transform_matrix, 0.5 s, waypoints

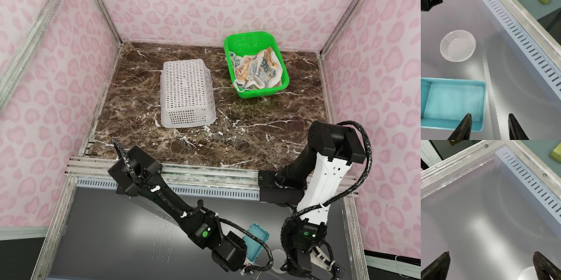R -273 -362 74, -38 -54 -75, -82 58 -1, 95. L -290 -127 78, -35 -55 -76, -85 53 0, 41. Camera -191 -17 862, 38 3 -92, 7 -100 0
right matrix: -0.438 -0.817 -0.376 -0.273 -0.611 0.577 -0.542 -0.362 0.660 -0.007 -0.752 0.074; gripper: 0.095
left matrix: -0.407 -0.845 -0.346 -0.290 -0.645 0.534 -0.547 -0.127 0.647 0.000 -0.762 0.078; gripper: 0.041

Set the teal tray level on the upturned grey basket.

right matrix: -0.442 -0.817 -0.371 -0.272 -0.607 0.577 -0.547 -0.362 0.660 -0.016 -0.751 0.074; gripper: 0.096
left matrix: -0.437 -0.819 -0.371 -0.289 -0.623 0.573 -0.533 -0.143 0.649 -0.002 -0.761 0.036; gripper: 0.040
